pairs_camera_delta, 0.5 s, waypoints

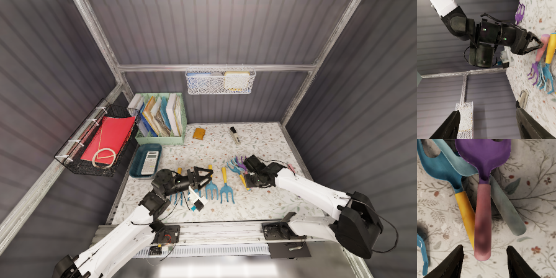R 243 239 738, 2 41 91, 99 -11 3, 50. L 3 158 567, 95 -22 23, -5 61 79, 67. Camera 796, -1 -63 -78

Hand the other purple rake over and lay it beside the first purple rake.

R: position x=-5 y=+16 z=+28 rotation rx=-0.6 ry=-1.3 rz=+1.7 grip=+1 | L: grip=+1
